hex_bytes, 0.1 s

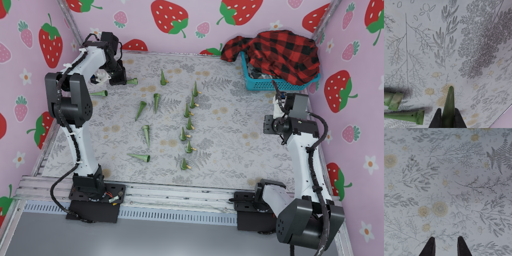R 315 720 427, 4 83 56, 100 0 -6, 22. L -283 775 667, 10 96 26, -22 -23 95, 12. Camera 876, 2 87 49, 100 -2 0

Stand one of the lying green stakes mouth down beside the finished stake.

800800800800800800C227BD82A7E47BE846874FFF
